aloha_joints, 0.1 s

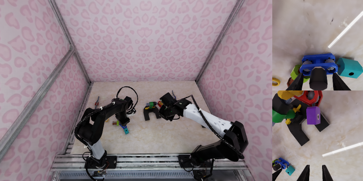R joints 37 83 66 -52 0 69, 262 -110 141, 28 22 -93, -49 -80 -34, 20. L joints -28 99 65 -59 -2 25, 253 177 50, -4 7 -100, -80 -60 -1, 49. Camera -133 67 872, 66 0 -75, -1 -100 -1
[-0.489, 1.724, 1.129, -1.035, -0.043, 0.438, 0.53, 0.640, 1.440, 1.145, -0.902, -0.001, 1.206, 0.22]

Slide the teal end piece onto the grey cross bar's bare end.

[-0.477, 1.689, 1.094, -0.996, -0.019, 0.449, 0.54, 0.640, 1.440, 1.145, -0.902, -0.001, 1.206, 0.21]
